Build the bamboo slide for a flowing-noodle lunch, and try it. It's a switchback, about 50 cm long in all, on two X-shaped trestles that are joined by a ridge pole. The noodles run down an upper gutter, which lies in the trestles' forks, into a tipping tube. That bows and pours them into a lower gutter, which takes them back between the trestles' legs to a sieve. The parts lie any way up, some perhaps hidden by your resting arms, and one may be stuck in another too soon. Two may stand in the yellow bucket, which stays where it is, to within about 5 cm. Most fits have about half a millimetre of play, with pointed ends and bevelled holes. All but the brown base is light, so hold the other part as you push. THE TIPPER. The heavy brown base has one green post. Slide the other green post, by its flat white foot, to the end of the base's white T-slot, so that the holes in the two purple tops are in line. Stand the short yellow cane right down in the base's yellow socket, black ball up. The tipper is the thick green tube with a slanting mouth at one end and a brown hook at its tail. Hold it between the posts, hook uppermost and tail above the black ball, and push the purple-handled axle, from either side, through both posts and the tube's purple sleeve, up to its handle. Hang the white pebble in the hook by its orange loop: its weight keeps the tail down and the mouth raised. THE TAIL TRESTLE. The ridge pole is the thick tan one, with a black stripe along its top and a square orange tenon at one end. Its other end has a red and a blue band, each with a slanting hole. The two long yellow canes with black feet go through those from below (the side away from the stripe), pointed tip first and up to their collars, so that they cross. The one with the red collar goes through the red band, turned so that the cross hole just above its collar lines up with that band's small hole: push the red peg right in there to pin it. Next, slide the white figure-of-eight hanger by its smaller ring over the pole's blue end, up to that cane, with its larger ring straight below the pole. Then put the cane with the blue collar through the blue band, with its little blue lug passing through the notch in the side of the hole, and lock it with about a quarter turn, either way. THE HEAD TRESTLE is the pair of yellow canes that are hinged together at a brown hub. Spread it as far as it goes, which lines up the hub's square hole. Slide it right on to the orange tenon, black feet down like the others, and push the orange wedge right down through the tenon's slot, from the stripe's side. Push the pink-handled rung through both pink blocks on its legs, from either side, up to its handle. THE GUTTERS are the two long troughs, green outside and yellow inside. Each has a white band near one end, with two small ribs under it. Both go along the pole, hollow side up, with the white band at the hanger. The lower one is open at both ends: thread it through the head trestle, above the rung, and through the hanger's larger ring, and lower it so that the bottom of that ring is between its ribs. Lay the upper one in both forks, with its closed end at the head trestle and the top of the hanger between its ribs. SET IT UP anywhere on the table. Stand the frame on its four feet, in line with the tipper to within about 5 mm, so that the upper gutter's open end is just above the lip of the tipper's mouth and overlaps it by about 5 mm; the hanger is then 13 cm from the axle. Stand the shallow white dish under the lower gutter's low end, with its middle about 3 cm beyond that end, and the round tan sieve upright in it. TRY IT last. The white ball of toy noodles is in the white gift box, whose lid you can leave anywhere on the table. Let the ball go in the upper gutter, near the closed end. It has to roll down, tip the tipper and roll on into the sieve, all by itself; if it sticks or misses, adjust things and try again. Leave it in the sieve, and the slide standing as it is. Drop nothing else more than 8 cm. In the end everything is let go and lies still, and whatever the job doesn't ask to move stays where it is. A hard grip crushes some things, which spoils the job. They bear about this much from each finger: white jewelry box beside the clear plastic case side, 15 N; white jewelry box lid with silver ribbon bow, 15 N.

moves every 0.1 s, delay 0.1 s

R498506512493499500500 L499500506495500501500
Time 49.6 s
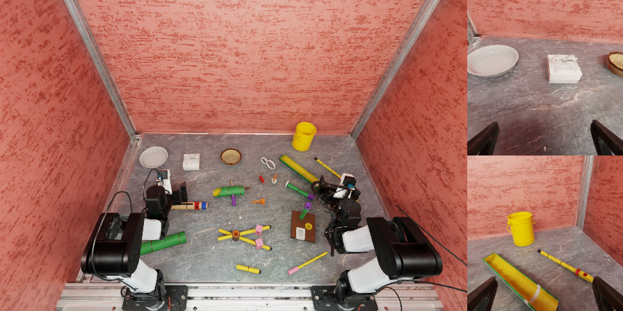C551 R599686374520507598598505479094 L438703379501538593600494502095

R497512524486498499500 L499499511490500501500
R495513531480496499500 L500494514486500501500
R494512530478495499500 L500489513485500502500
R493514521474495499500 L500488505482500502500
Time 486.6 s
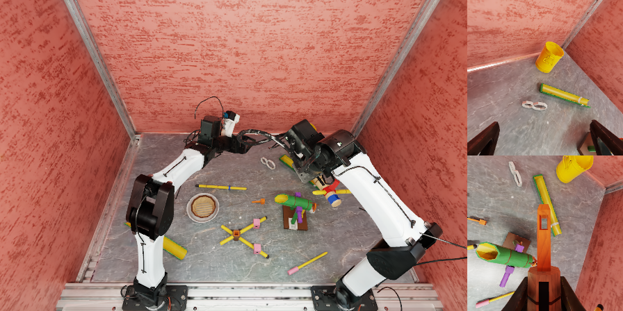C551 R562647358524584549586459529028 L514670408574541554568457440093

R510497494501514515490 L524549515508499509500
R510503494499514514490 L524551512507500509500
R509507494498515513490 L523550511508500509500
R508510493498514513490 L522548510508500509500
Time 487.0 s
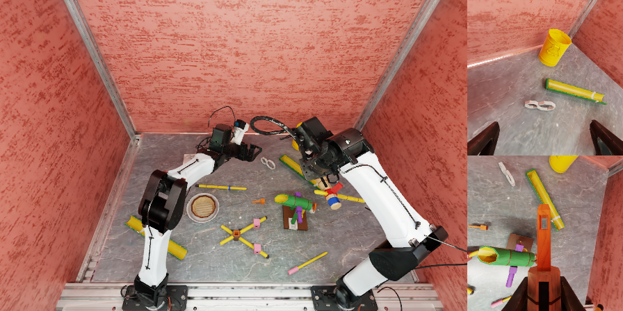C551 R566648358522587544593468516028 L521683410572545553569465437093

R508510492498515513490 L522547508509500509500
R508510493498515513490 L523548507509500509500
R506508495500515513490 L523547506509500508500
R507511494499517514490 L521547504508500508500
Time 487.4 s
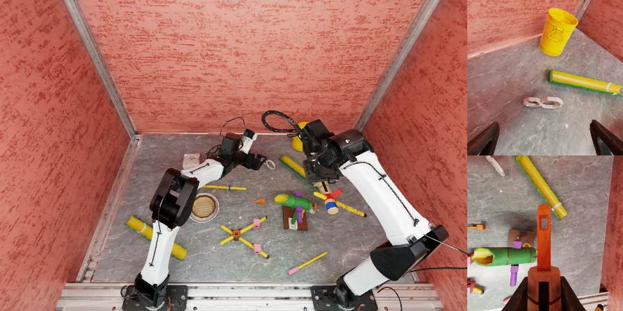C551 R571655356523591534597476500028 L528697410569549553570475433093

R508514493499520515490 L520545504508500508500
R509515493499522516490 L513531505508499506500
R508515493499523516490 L508519507507498503500
R507514493499523516490 L504508508506498501500
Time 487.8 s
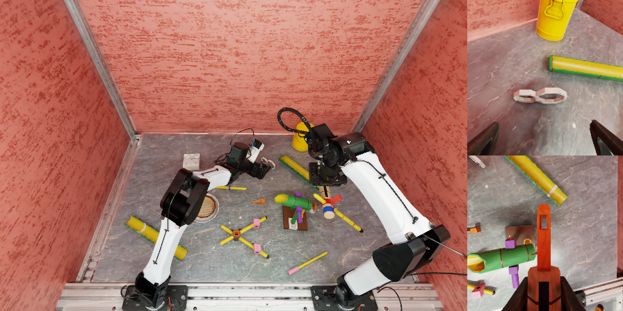C551 R575661353521595524597483483028 L532707408567552553570481431093

R506514492499523516490 L502506508505497500500
R505514491499524516490 L502508507503498501500
R504513490499524516490 L502509506503498501500
R504513490499524515490 L502510504
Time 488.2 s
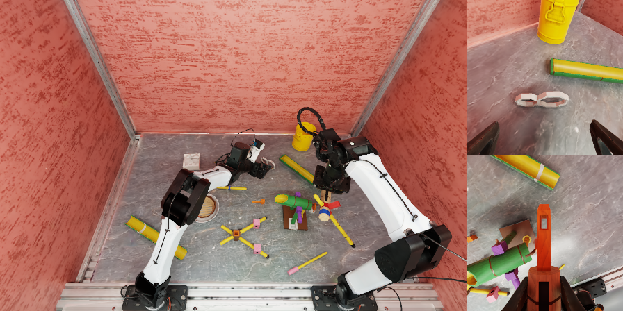C551 R579669350516598514591491460028 L532706410566550556570484431093

R503513489498524515490 L502508502
R503513488498524514490 L502504500
R502512488497524514490 L502499500
R501512488498524513490 L502498500
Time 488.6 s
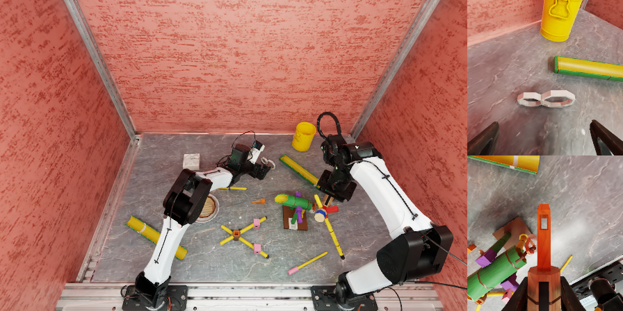C551 R582675346509600504579496439028 L532709411565550557571485431093

R500511488498524513490 L501499500
R499511487498524513490
R499509488498524512490
R499509488497523512490
